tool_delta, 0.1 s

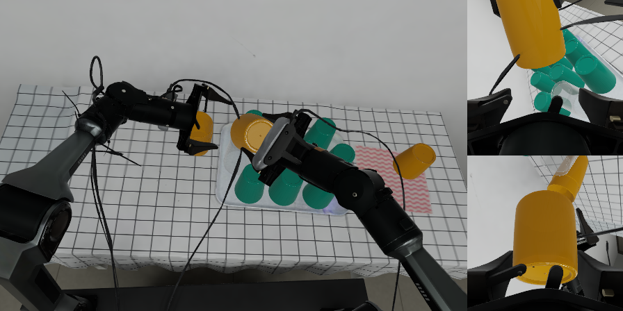R 88 531 317, -60 46 66, -50 43 -75, 71. L 12 607 387, 87 47 13, -27 68 -68, 99. Camera 838, 7 89 45, 100 -8 0

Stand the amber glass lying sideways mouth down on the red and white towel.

R520470484512505513459 L491505502492493510501
